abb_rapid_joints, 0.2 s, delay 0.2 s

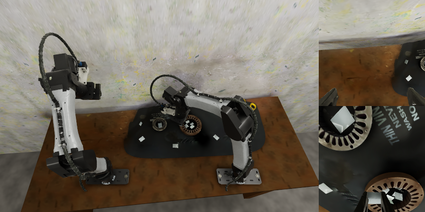R joints 46 115 87 -62 0 -15, 267 -41 58, 1 1 -100, 87 -49 1, 20. L joints 14 77 99 -85 5 12, 270 358 310, 47 2 -88, 1 -100 -1, 93. Camera -200 49 929, 55 1 -84, 0 -100 -2
T_ROB_R: MoveAbsJ [45.6,114.8,87.2,-61.7,0.3,-15.2], vmax, fine, tool0;
T_ROB_R: g_MoveTo 20.2;
T_ROB_L: MoveAbsJ [13.8,76.6,98.5,-84.6,5.4,11.7], vmax, fine, tool0;
T_ROB_L: g_MoveTo 93.2;

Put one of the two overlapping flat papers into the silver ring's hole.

T_ROB_R: MoveAbsJ [53.1,138.3,124.9,-76.9,-0.2,-2.1], vmax, fine, tool0;
T_ROB_R: g_MoveTo 18.5;
